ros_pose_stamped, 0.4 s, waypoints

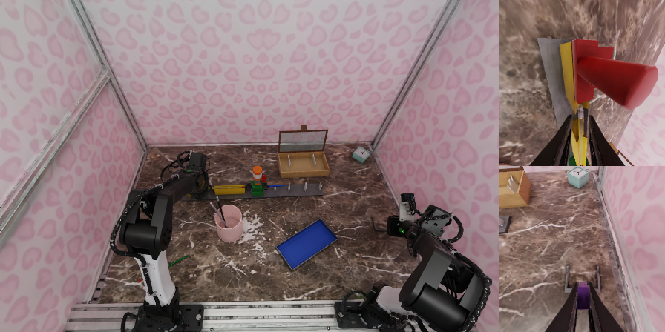R 282 -459 77, 70 -9 -71, -12 -99 0, 14. L 448 245 55, 46 2 -89, 89 3 46, 25. Camera -117 58 883, 63 0 -77, -1 -100 -1
right_pose: {position: {x: 0.2824, y: -0.4592, z: 0.0771}, orientation: {x: 0.922, y: -0.057, z: 0.381, w: 0.023}}
right_gripper: {position: 0.0140}
left_pose: {position: {x: 0.4482, y: 0.2449, z: 0.0546}, orientation: {x: 0.675, y: 0.698, z: 0.173, w: 0.166}}
left_gripper: {position: 0.0247}

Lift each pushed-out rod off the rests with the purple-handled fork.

right_pose: {position: {x: 0.2873, y: -0.4513, z: 0.1005}, orientation: {x: 0.922, y: -0.059, z: 0.382, w: 0.022}}
right_gripper: {position: 0.0000}
left_pose: {position: {x: 0.4328, y: 0.2470, z: 0.0802}, orientation: {x: 0.678, y: 0.693, z: 0.176, w: 0.170}}
left_gripper: {position: 0.0270}
